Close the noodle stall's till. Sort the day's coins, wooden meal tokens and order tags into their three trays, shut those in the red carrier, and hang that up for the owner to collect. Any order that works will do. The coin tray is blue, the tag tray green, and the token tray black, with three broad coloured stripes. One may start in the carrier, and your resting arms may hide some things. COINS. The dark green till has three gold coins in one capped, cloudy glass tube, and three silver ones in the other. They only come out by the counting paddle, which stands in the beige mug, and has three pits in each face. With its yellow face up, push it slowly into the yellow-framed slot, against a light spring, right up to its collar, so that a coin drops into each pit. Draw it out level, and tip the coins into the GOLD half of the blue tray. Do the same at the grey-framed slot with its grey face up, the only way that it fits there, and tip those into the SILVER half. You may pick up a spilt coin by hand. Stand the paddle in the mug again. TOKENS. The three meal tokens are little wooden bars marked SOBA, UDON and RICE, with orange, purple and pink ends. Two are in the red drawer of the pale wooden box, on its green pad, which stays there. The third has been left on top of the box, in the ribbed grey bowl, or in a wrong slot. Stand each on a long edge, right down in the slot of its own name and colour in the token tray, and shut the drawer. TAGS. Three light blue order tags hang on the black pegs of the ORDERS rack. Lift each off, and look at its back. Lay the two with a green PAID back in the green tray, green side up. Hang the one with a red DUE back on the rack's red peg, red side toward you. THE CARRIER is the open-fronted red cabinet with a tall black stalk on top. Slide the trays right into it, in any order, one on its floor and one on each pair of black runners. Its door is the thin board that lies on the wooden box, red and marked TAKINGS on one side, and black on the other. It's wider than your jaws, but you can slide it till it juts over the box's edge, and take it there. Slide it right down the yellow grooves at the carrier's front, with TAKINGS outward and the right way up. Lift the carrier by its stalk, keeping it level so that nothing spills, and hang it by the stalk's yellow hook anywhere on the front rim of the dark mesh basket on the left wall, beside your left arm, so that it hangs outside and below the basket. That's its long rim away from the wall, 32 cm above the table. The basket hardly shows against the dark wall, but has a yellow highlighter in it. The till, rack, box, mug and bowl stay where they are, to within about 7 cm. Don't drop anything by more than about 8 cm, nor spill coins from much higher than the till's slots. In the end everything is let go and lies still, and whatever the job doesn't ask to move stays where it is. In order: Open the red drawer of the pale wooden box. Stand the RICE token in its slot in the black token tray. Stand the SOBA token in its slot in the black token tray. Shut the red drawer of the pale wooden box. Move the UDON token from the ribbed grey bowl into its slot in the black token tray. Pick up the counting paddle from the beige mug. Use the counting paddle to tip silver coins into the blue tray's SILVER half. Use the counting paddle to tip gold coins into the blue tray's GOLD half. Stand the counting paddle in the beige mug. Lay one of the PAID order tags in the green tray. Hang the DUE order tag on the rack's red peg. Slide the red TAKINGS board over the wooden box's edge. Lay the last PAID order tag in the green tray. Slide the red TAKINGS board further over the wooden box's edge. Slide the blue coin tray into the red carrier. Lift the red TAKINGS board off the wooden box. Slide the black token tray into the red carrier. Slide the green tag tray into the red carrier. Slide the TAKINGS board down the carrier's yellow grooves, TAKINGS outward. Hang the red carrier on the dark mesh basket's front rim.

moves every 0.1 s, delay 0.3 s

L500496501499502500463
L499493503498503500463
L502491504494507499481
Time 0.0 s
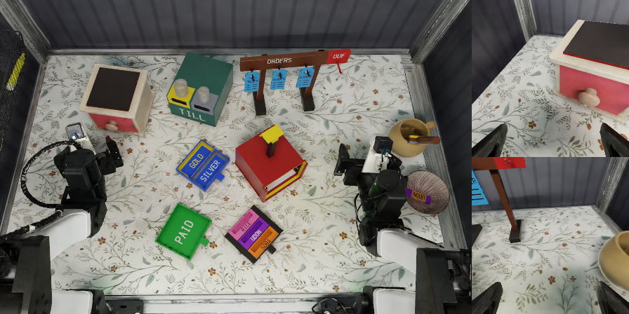C567 R581704347506529595600502493092 L410708349466542584594507534092

L504487505491511498500
L507484506487515497500
L511488504483517497500
L513500500479519496500
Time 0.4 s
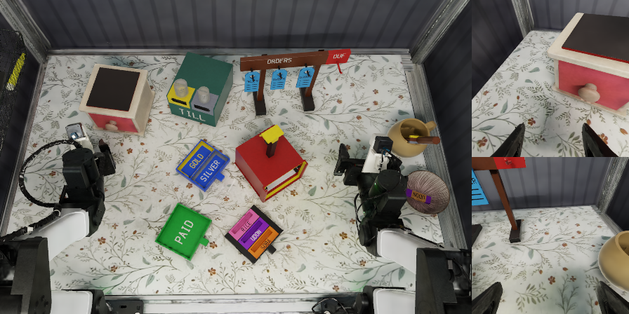C567 R581704347506529595600502493092 L410708349469546583595507531055

L515510496475520496500
L515511494474521495500
L516509494474521495500
L516509494475521495500
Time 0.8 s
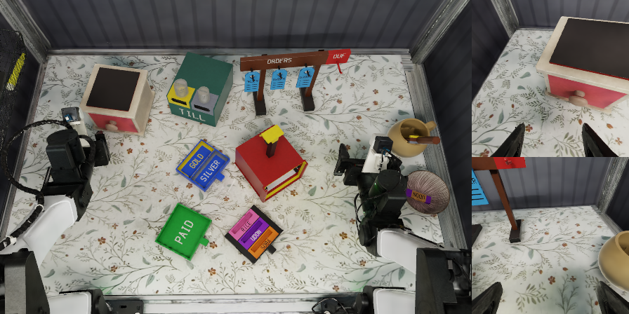C567 R581704347506529595600502493092 L411703352482557580598507518055

L516509492477520495500
L514512494483515496500
L513514495488510497500
L511513497493507498500
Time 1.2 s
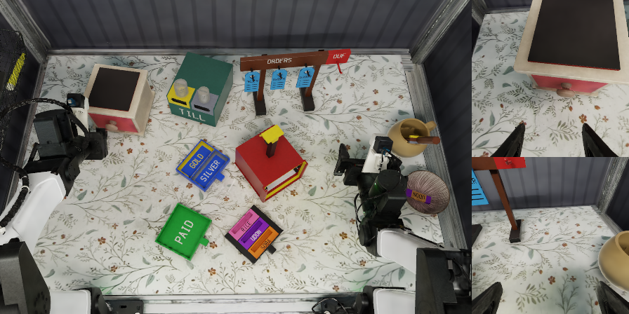C567 R581704347506529595600502493092 L414703354498573568600504499055

L509508502496505499500
L506502505499504499500
L505501506
L504501507500502500500
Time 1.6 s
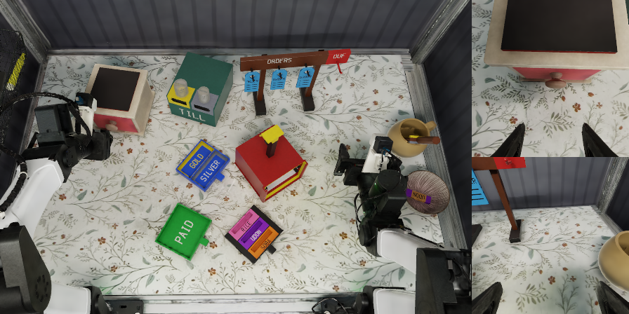C567 R581704347506529595600502493092 L416707353505580559600501490055

L503501508
L503499508
L502496507
L502494507
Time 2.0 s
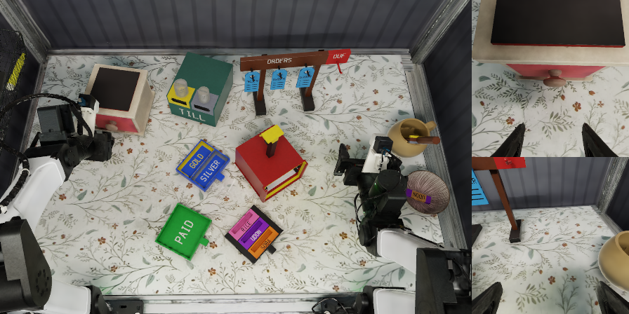C567 R581704347506529595600502493092 L417709353506582558599500490055

L502494507
L502494506
L502494506
L502495505
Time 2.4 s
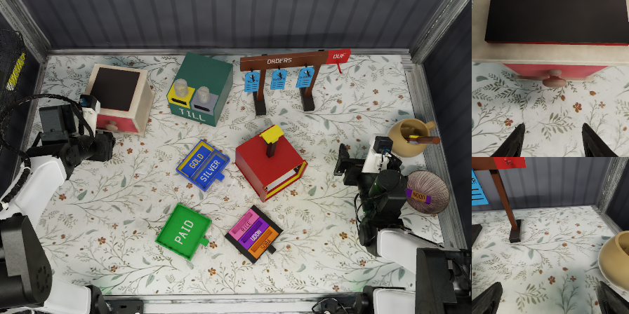C567 R581704347506529595600502493092 L417711353506582557599500490055

L502496503
L502499501
hold
hold
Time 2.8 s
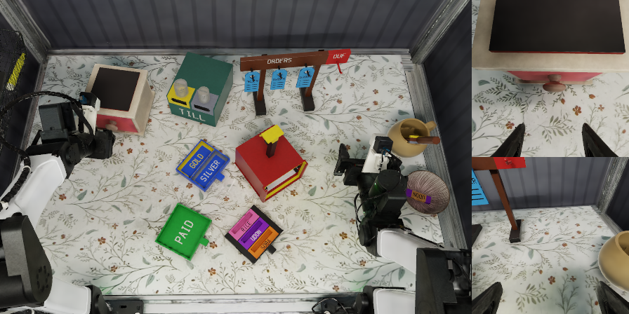C567 R581704347506529595600502493092 L417709354506581558599501489055

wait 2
L503502505501500499500
L505503510502500498500
L507509518502501498500
L507511525503500497500
L505512524503500498500
L503510520503499498500
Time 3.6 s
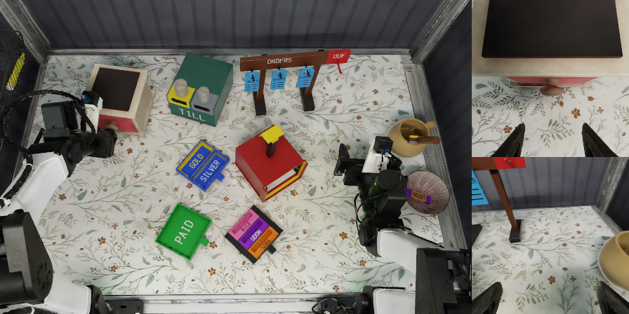C567 R581704347506529595600502493092 L418710355506581558599501488055

L500508516503498499500
L499508516503497500500
L499508514502497500500
L499509512502497500500
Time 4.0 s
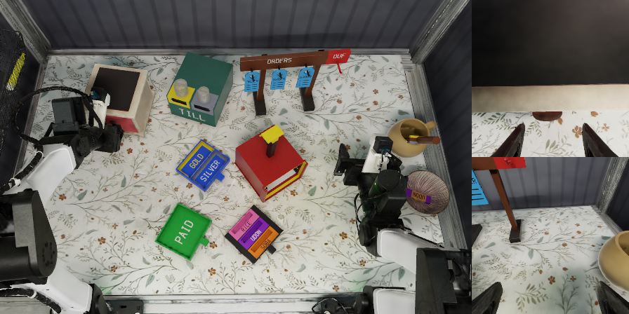C567 R581704347506529595600502493092 L420715362508581558599500485055

L498505508502497500500
L496501505502496500500
L497499503501498500500
L497500501
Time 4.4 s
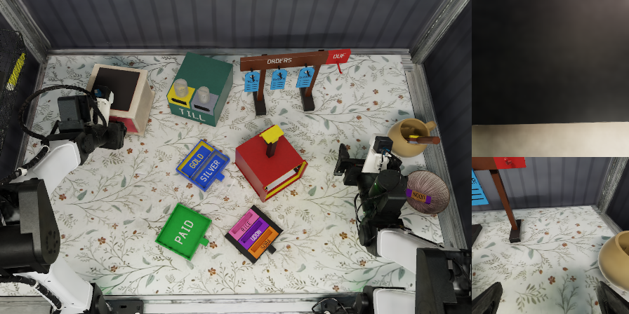C567 R581704347506529595600502493092 L420719366509580559599500485055

L497500500500499499471
L497501500500499499471
L497501499500499499484
L499501499500499499495
